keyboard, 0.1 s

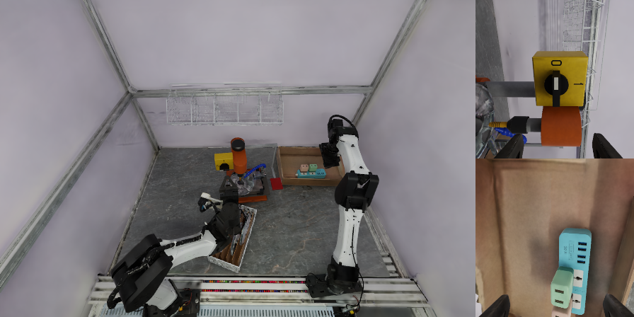R 431 748 642, 12 96 27, 3 26 -96, 76. L -51 647 436, -12 1 99, 1 -100 1, 56. Camera 882, -1 75 66, 100 2 0

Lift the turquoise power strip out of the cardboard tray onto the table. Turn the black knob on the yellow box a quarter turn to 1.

R> f3 x1 L> a1 w3 x1
